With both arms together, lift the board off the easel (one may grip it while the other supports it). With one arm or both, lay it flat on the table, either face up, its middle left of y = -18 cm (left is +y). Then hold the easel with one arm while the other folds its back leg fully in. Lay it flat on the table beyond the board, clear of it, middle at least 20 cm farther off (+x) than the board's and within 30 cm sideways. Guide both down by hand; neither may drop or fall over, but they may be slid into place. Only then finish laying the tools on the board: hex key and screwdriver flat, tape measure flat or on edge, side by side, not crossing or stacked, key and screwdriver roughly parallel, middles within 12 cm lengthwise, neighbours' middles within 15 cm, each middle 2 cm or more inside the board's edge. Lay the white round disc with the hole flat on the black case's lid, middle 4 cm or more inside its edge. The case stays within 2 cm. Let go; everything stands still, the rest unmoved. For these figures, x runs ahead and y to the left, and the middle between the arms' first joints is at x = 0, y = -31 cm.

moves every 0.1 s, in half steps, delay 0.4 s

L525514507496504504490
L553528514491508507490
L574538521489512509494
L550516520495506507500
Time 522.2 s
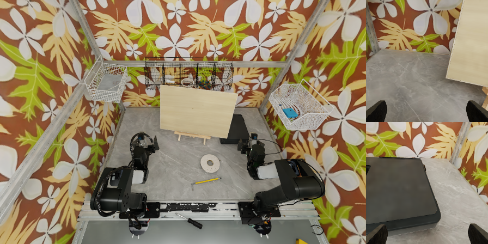C550 R604697375525528593597487478093 L450685375499515599600493502094

L544506523499504508490
L549508526499504510490
L559520527495506511495
L570526526493508511490
L566526526492506513490
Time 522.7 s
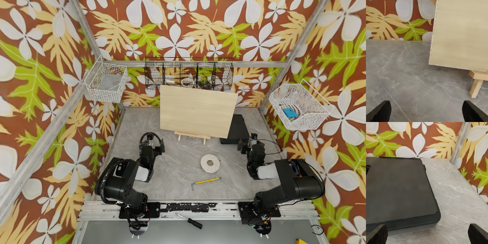C550 R604697375525528593597487478093 L461693376506524597600496494082

L562530525490506513494
L562536523488506513490
L558536521488506513490
L554534518488504513495
L541530515491504511500
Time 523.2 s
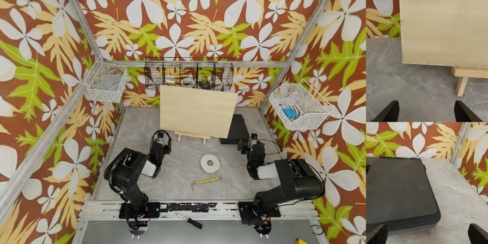C550 R604697375525528593597487478093 L475698380512530595599501487065

L531526512493502509492
L525524511493502509492
L525520509495502507500
L521514508495502507500
L517512508497500508500
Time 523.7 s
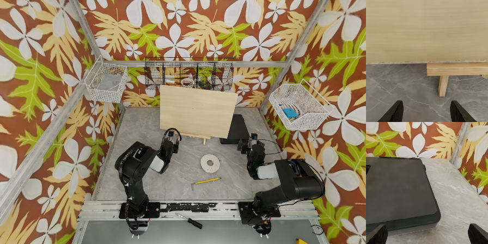C550 R604697375525528593597487478093 L487704384516536592598505481054

L515512508497500508500
L517514508497500506500
L515514508495502506500
L513512508497500506500
L507508505
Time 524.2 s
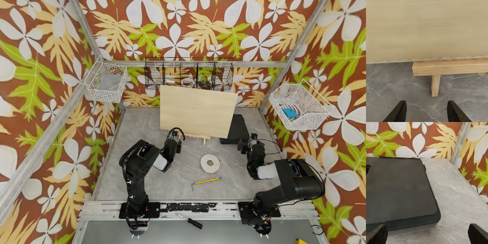C550 R604697375525528593597487478093 L492707385517540590597507478049

L506506505
L502506502
L502504504
L502504504
L502504504
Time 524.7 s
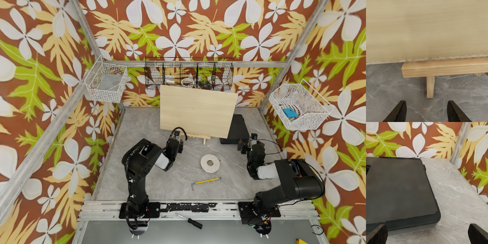C550 R604697375525528593597487478093 L494708385518541589597508477049

L502502502
hold
hold
hold
hold
L509516525
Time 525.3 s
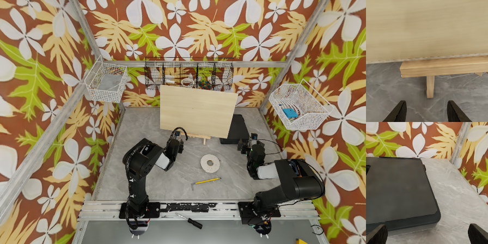C550 R604697375525528593597487478093 L494709386517542589597509478049

L517532548
L515530544
L513522548500500498494
L508514557505500494494
L508508555505500494488
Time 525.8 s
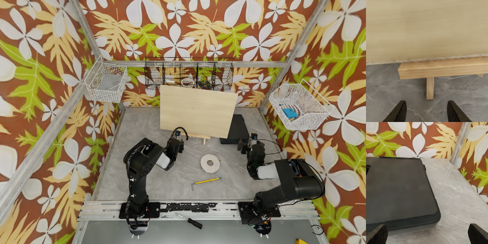C550 R604697375525528593597487478093 L495711387516542589597510478049

L502510534502500496491
L501502512500502496477
L501496506502502496481
L499496506502502496490
L500498504
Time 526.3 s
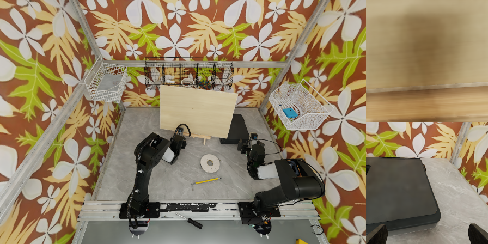C550 R604697375525528593597487478093 L498717397515543589597510479037

L500498504
L500498504
L500496504500502498484
L500496504500502498484
L504496500500502498488
L502496500500502498488
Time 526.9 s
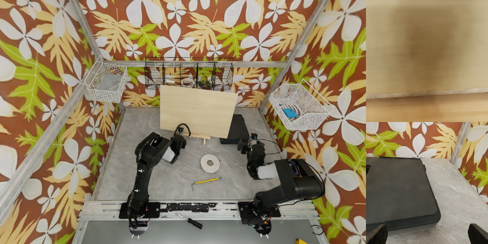C550 R604697375525528593597487478093 L498717398515543589597510479017

L502496500500502498488
L500494498500508498490
L499494494500516498490
L496494485500528498490
L495494477500536496490
L493494471498542498490
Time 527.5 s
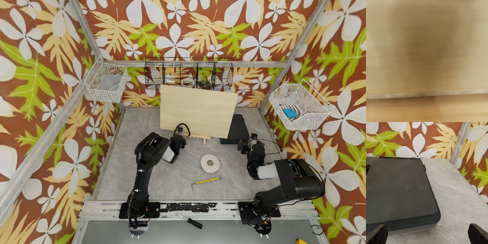C550 R604697375525528593597487478093 L498717399516543589597510478013

L494494467498544496490
L498494466496546496490
L506494462496548496490
L513494459496550496490
L517494458494552495490
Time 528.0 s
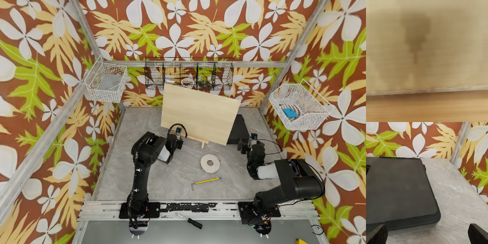C550 R604697375525528593597487478093 L496717397532542585592510461013

L519494454494554495490
L522494452493554495490
L528494451493556493490
L532494449491558493490
L536494446491558495490
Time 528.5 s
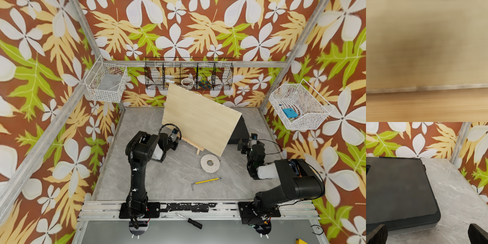C550 R604697375525528593597487478093 L494717394552542574579510439013

L539494442491560493490
L537494444489556493490
L534494446489550493490
L532494449489538493490
L529492455491528491490
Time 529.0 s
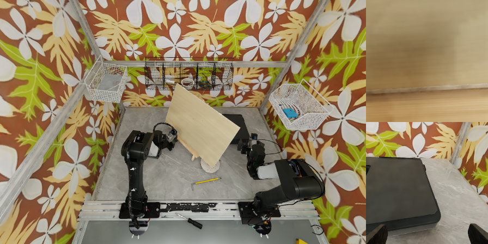C550 R604697375525528593597487478093 L494717391569542559561510421013

L525492461491520491514
L522492466491516491508
L520492468489516493507
L513496475491510495500
L513496477492508497500
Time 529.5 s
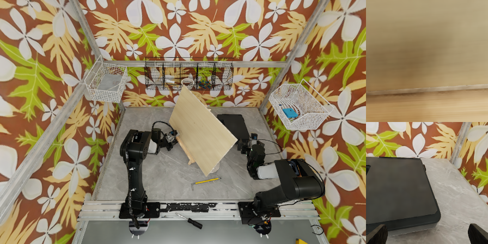C550 R604697375525528593597487478093 L496717388578543545546509412013

L510498483494506497500
L508498487
L503498490498502500521
L499498492500502500521
L473486489502498502518
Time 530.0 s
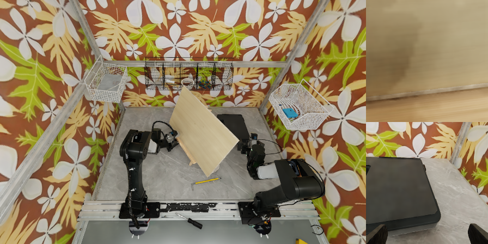C550 R604697375525528593597487478093 L498717385582542540542505409021

L449476490504494502508
L439470485504494502500
L448480496504494502500
L447472492504494504512
L439460485501496506512
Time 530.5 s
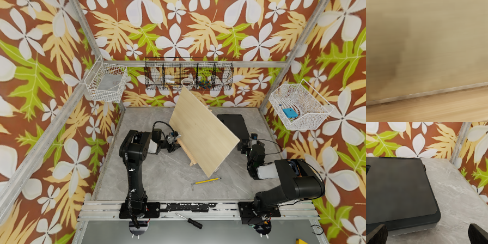C550 R604697375525528593597487478093 L499715381584541535538501407047

L445464490501494506506
L460482499501494506500
L479510504499496506500
L483520506497494506500
L485518510499494506500
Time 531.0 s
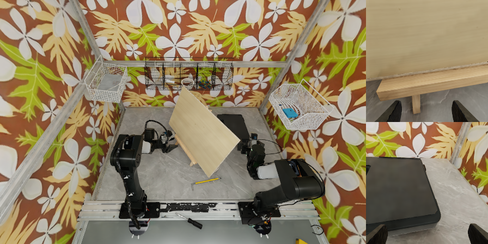C550 R604697375525528593597487478093 L490706377585540536538502407060

L485516512501494506500
L486516513501494506500
L488514513499494506500
L488512513500494504500
L493506511500494504500
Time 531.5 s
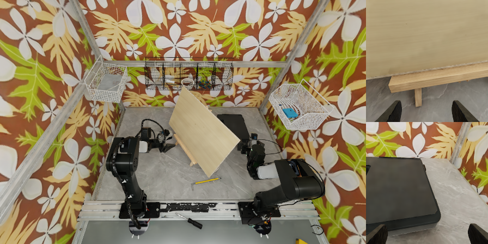C550 R604697375525528593597487478093 L488703376585540535537503407060

L495502509
L499496508
L500496504
L502494504
L502496502
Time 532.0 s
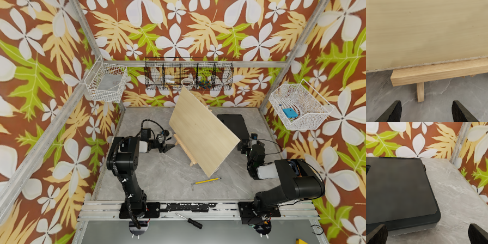C550 R604697375525528593597487478093 L487706377583542537539503408060

L502496502
hold
hold
hold
R485492524494492503500 L496496502491496489500
R470486551489484507500 L491494505482492480500
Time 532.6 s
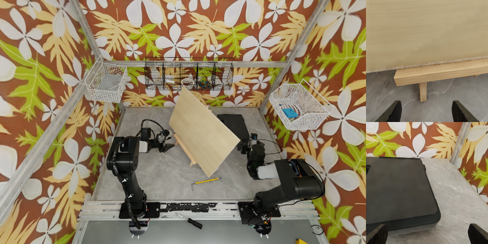C550 R604697375525528593597487478093 L486706378582542538540504408060

R470482551491484507500 L491494505484492482500
R461474556489480509494 L490494503480492478500
R458484550481476510494 L492490501477492473500
R451474557478472514493 L490490503473492469500
R445464556478470516500 L490490503472490467500
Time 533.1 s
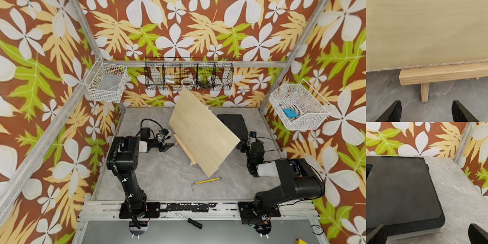C550 R602695379521530593598487482093 L485705379583541539543499410060

R445462544474470517494 L490488501472490467500
R444464534470470519500 L492486501472490467500
R445460524469470521494 L490488499472490467500
R444456514467470520500 L491494495470490466500
R445452502467470522495 L489498495468490466500
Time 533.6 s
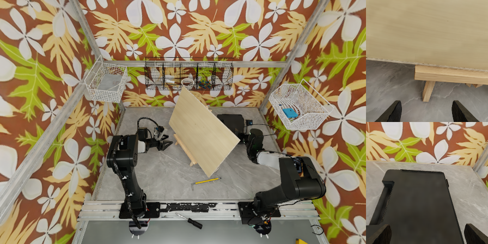C550 R594688392505537593600492498084 L483704381585534541549480415060

R447450492467470522500 L490496497467490468500
R450450480467472522495 L492496501469488470507
R451450472467474522500 L494496501469486470507
R452448464467474522495 L496498504467486472507
R454444459467476524500 L495500507467484474500
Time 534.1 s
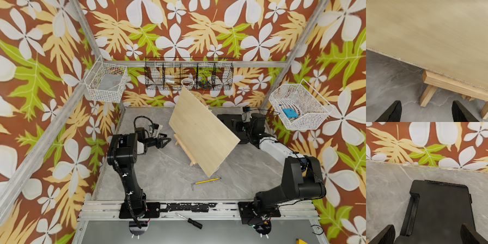C550 R585674398484548586599502517075 L480701384586525544550457425060

R457444453467478522500 L494500513469482474505
R460446447469478523500 L494502517469480474500
R460450443469478523495 L494504517467480474505
R463452439469480523495 L496502518469480474500
R465448436469482523495 L496498516471480475505
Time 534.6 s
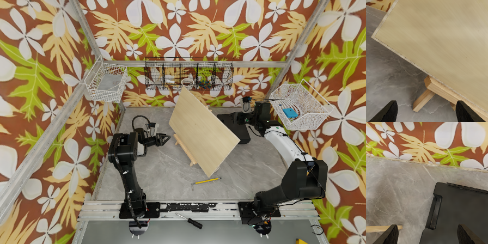C550 R577659396466555576594516531069 L479700386586519547547436440070

R465446434471482523500 L496498518471480475500
R468446430471482523500 L496496516471480473505
R468448428471482523500 L498496516471480471500
R468452426471484521495 L498496514473482471505
R466454424471484521495 L498496514473482469500
